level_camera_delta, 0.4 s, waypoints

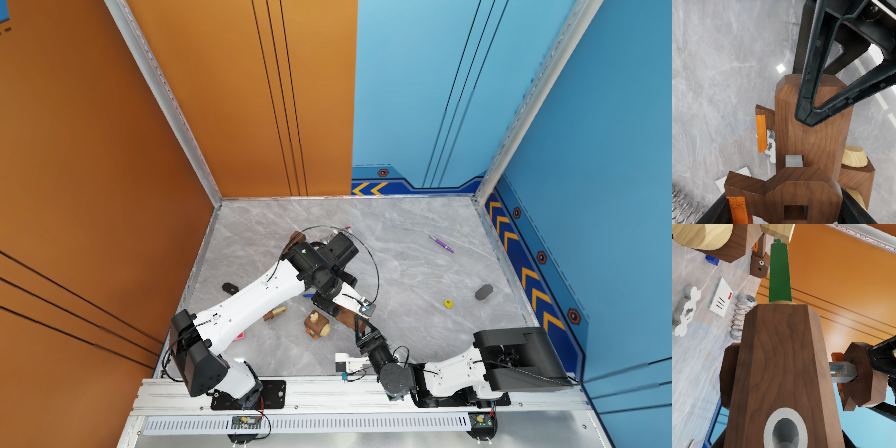R 58 756 265, -41 7 91, -32 -94 -7, 52. L 10 700 302, 33 94 5, -54 23 -81, 61. Camera 892, -1 78 63, 100 2 0

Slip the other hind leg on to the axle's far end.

R500500500500500500459 L503507500500500500459
